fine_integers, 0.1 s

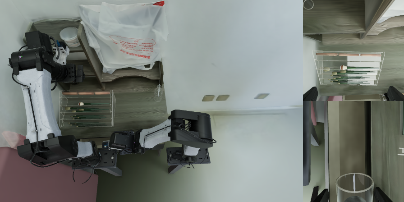R 85 100 2, 33 41 -85, 93 2 37, 62. L 279 274 300, 45 -1 -89, 0 -100 1, 95. Camera -148 -31 858, 48 -3 -88, -4 -100 1
8509,9972,219,-19972,-22246,-8543,6227,27851,27382,29951,30430,50,7254,9459

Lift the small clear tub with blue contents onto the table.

8774,9801,790,-19846,-22162,-8610,5395,27850,27379,29958,30428,49,7256,9460
